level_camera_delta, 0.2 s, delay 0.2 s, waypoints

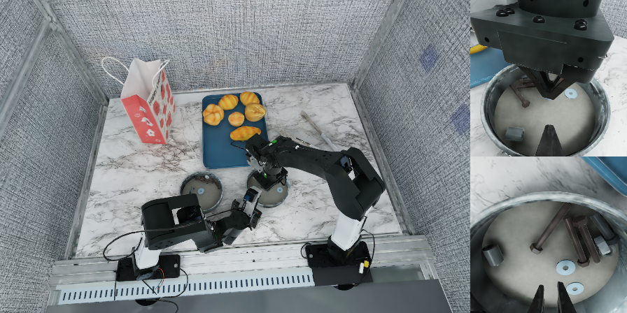R 98 893 399, -1 100 2, 78 0 62, 12. L 58 884 342, 57 29 77, 81 -3 -59, 0. Camera 935, -2 87 50, 100 2 0

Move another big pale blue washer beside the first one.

R535504500503418500523 L494516498497499508500
